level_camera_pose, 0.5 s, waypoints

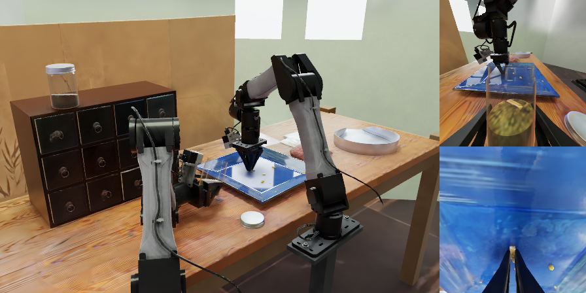R 99 532 1159, 1 100 -2, 71 0 71, 8. L -25 490 968, 71 2 71, 71 -2 -71, 63. Camera 559, 0 37 93, 100 0 0
R525633540501600498571500571008 L494623492571502571571498429063

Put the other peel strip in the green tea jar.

R515602524479595478562530572006 L494623492571502571571498429022
